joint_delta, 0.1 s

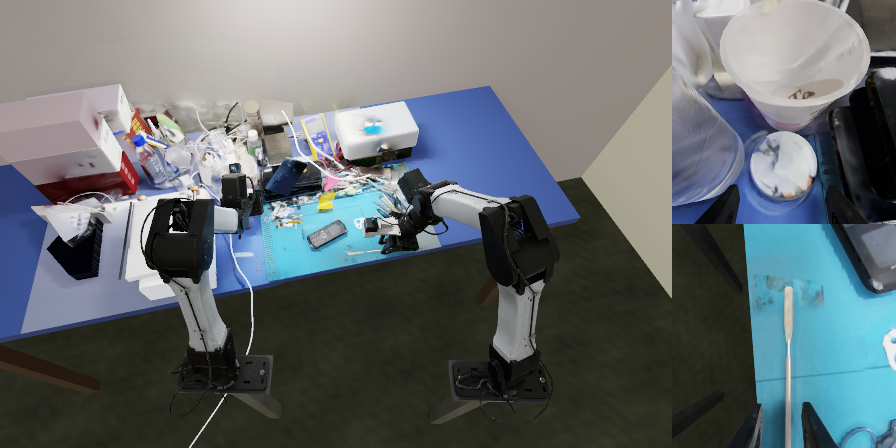R joints 25 115 76 -41 -30 -72, 325 -64 33, -8 52 -85, 99 15 0, 28. L joints 0 113 53 19 -7 -6, 483 333 29, 76 13 -64, 17 -99 0, 57. Camera -173 27 910, 54 4 -84, 3 -100 -2

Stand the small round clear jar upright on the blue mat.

R501510491522505509499 L503517507514510510499
